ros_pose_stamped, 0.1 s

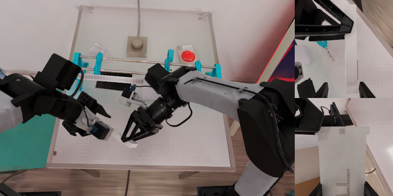R 168 0 114, -56 74 -38, 20 -33 -92, 54. L 210 75 127, -4 -60 -80, -77 53 -35, 44. Camera 11 -17 701, 43 -6 -90, -3 -100 5
right_pose: {position: {x: 0.1685, y: 0.0004, z: 0.1136}, orientation: {x: -0.792, y: -0.251, z: 0.186, w: 0.524}}
right_gripper: {position: 0.0544}
left_pose: {position: {x: 0.2102, y: 0.0752, z: 0.1267}, orientation: {x: 0.400, y: -0.860, z: 0.278, w: 0.154}}
left_gripper: {position: 0.0444}

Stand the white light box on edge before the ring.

right_pose: {position: {x: 0.1685, y: 0.0004, z: 0.1138}, orientation: {x: -0.792, y: -0.251, z: 0.186, w: 0.525}}
right_gripper: {position: 0.0438}
left_pose: {position: {x: 0.2020, y: 0.0757, z: 0.1202}, orientation: {x: 0.408, y: -0.854, z: 0.273, w: 0.173}}
